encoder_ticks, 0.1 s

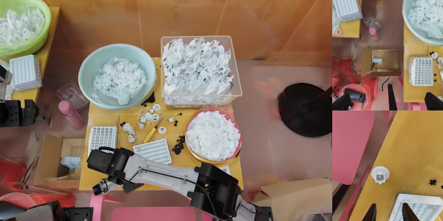R joints 71 121 97 -66 1 -45, 135 72 64, 2 -1 -100, 90 44 2, 34. L joints 14 78 98 -85 6 11, 274 360 308, 45 0 -90, 2 -100 1, 95. Camera 8 -32 927, 40 -2 -92, 0 -100 2
2857,3424,3149,1302,2064,1535,34,2207,2931,3163,1086,2120,2172,95

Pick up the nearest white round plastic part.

2868,3453,3171,1295,2054,1542,33,2207,2931,3163,1086,2120,2172,95
